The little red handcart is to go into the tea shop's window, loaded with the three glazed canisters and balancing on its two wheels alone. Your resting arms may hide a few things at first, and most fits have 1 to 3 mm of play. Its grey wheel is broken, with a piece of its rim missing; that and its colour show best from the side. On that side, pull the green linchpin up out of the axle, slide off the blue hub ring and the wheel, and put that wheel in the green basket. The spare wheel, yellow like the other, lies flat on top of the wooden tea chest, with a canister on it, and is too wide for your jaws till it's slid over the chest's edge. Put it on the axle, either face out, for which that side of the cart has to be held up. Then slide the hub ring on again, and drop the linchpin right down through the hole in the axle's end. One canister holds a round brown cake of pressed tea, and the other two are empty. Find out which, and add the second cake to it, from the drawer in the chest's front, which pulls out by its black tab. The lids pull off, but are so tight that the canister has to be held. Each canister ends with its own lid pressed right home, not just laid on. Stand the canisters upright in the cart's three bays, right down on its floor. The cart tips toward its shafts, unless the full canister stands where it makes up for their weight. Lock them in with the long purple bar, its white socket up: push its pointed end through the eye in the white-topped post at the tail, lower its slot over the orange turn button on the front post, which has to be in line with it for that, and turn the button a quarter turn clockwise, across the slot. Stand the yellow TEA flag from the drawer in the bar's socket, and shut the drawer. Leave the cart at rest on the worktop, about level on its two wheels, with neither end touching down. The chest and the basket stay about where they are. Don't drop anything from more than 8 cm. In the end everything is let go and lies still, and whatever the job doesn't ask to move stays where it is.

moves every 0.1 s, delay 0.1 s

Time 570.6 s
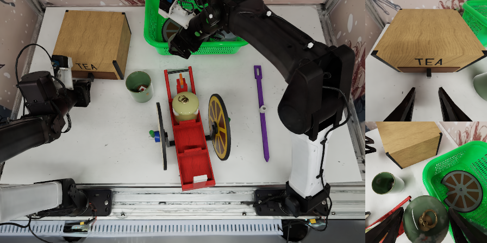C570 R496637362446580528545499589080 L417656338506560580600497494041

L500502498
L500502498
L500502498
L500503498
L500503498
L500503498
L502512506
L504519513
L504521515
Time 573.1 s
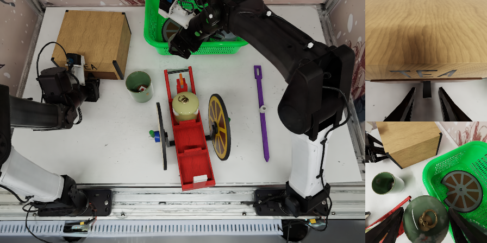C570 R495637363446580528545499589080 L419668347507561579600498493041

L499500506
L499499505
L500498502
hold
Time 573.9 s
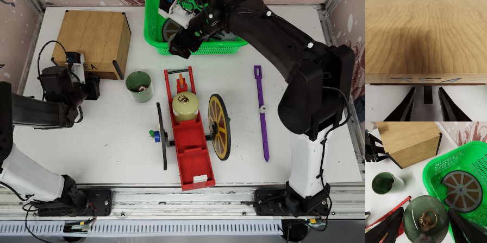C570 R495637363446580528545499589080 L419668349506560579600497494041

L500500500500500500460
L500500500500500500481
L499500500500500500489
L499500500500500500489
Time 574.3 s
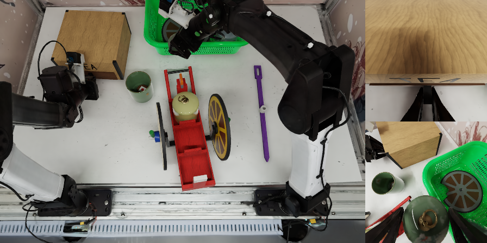C570 R495637363446580528545499589080 L419668349506560579600498494012

L499500500500500500489
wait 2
L499500487
L498500475
L498500462
L499500456
L499500456
L499500458
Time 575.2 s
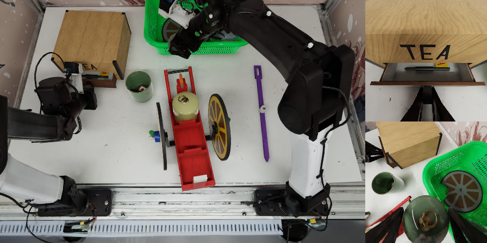C570 R495637363446580528545499589080 L419668339505560580600499495012

L499499458
L500499458
L500499462
L500499466
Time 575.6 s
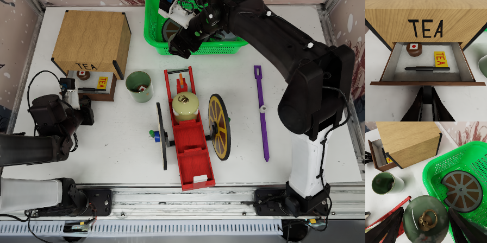C570 R495637363446580528545499589080 L418668326505561579600499495012

L500499479
L501499489
L501498496
L501498497
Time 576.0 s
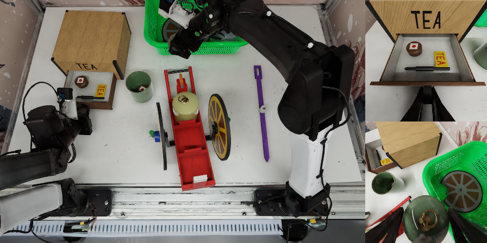C570 R495637363446580528545499589080 L418668320505561579600499495012

L501498498
L501498498
L501498498
L501498499
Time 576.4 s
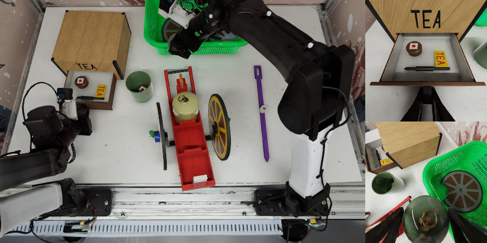C570 R495637363446580528545499589080 L418668319505561579600499495012

L501498500
L501498501
L502498501
L502498501
L502498501
L501498501
L501498501
L501498501
L502498501
L501498502
L501498501
L501498502
L501498502
L501498502
L501498502
L501498502
L501498501501500500519
L501498501501500500519
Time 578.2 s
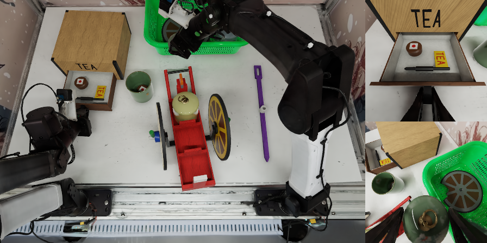C570 R495637363446580528545499589080 L418668319506561579600498494013

L501499501501500500516
L497505497497498503500
L495509495496498504500
L494509495495497504500
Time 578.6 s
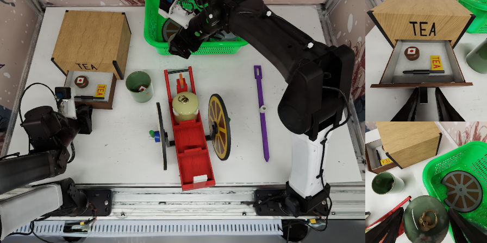C570 R495637363446580528545499589080 L419665320509557582600495492029

L494495493495497503500
L495481490494498503500
L497470495490499502523
L499472499482500502523
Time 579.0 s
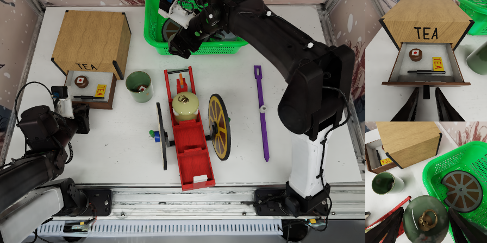C570 R495637363446580528545499589080 L418659320506555583600498495034

L501490498471500501513
L502503495464500501500
L502508493463500501500
L501503493465500501500
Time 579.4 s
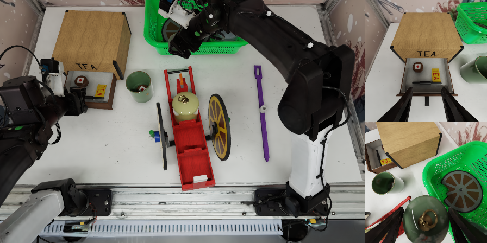C570 R495637363446580528545499589080 L418646327506566575600498494052

L500505489474500501500
L500510485481500501500
L500516480486500501500
L500514484489500501500
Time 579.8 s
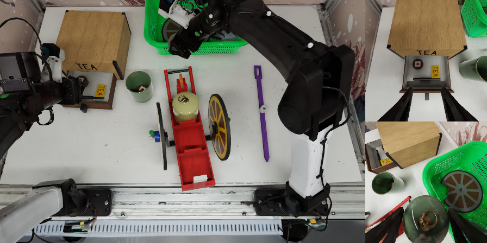C570 R495637363446580528545499589080 L418644328505579561600497495052

L500509490493500501500
L500507493494501501500
L500504495496501501500
L500502498
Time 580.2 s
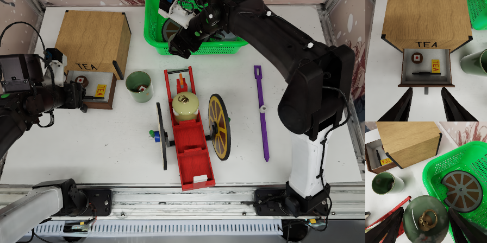C570 R495637363446580528545499589080 L418647324505583555600497496052

hold
L500497502
L500498502
hold
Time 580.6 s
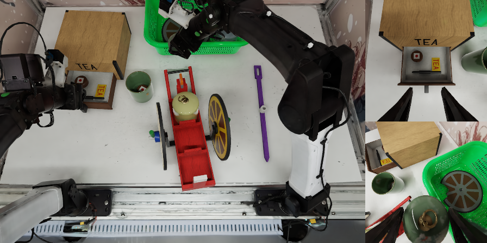C570 R495637363446580528545499589080 L418647324505584554600498495052

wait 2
L495506514502494500500
L491512526504488500500
L488515534505485500500
L485512540508481501500
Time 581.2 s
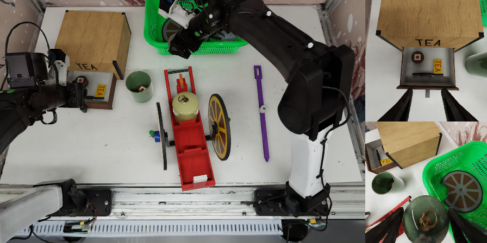C570 R495637363446580528545499589080 L417651327502585553600498499052

L482509545511479501500
L484504541511480501500
L485505537511483500500
L487506531510485500500
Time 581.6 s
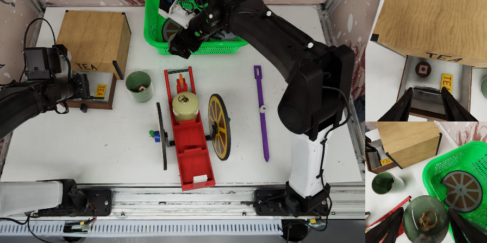C570 R495637363446580528545499589080 L414657337492584554599500514052

L490504523508489500500
L492507517507492500500
L494507513506494500500
L495510511505495499500
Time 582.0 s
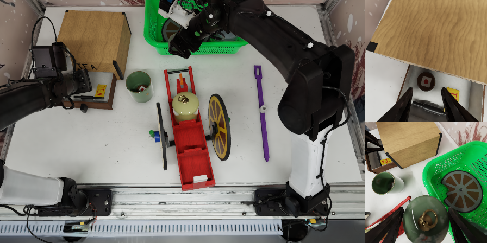C570 R495637363446580528545499589080 L412661342487581557598500522052

L496510506503496499500
L497509504503497499500
L497509502502497499500
L497512501502497499500
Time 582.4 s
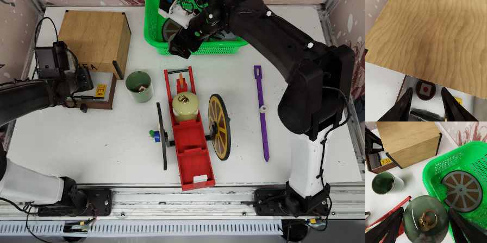C570 R495637363446580528545499589080 L411663345486579559597500523052

L497514498500497499500
L497515498
L497514497
L497512496
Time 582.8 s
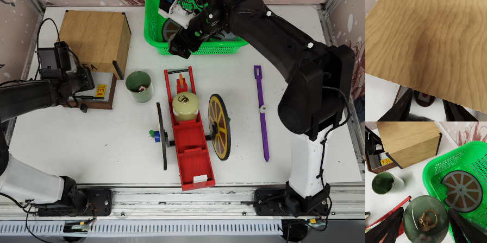C570 R495637363446580528545499589080 L411665346486579560597499523052

L497509495
L497507494
L497508494
L498507494
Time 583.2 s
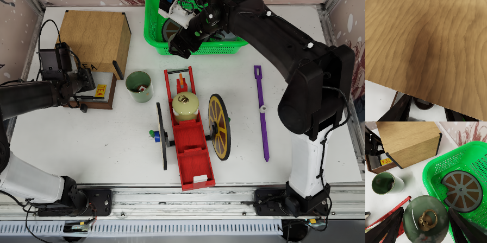C570 R495637363446580528545499589080 L411667346486579560597499524052

L499504497
L499502499
hold
hold
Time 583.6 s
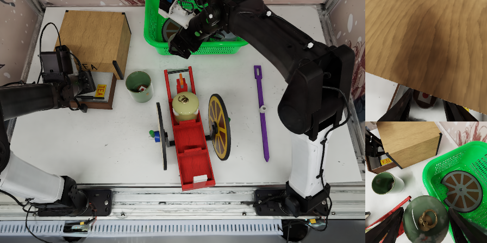C570 R495637363446580528545499589080 L411668345486579560597499525052

hold
hold
L499500499500500500479
L498500498500500500479
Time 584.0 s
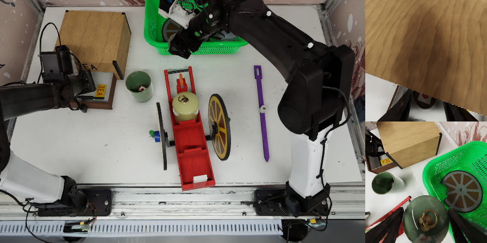C570 R495637363446580528545499589080 L411668346485579560597499525048

L498500499500500500487
L498500499500500500490
L499494493500500500490
L500488488500500500490
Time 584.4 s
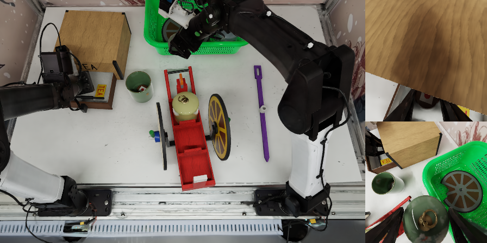C570 R495637363446580528545499589080 L411668345485579560597499525041

L500474485
L500459486
L513449492500504500490
L526447495498507500490
